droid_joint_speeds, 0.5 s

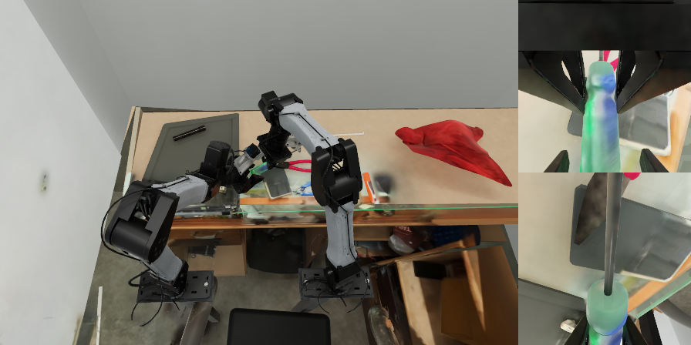R joints 23 120 103 -75 -13 82, 350 -43 92, -12 19 -97, -87 -50 1, 26. L joints -24 91 39 11 30 22, 324 -4 82, 40 -72 -57, -87 -50 2, 54. Camera -159 13 937, 49 -3 -87, -2 -100 2

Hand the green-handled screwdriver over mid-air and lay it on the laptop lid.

[0.00, 0.00, 0.00, 0.00, 0.00, 0.00, 1.00, 0.00, 0.00, 0.00, 0.00, 0.00, -0.02, 1.00]
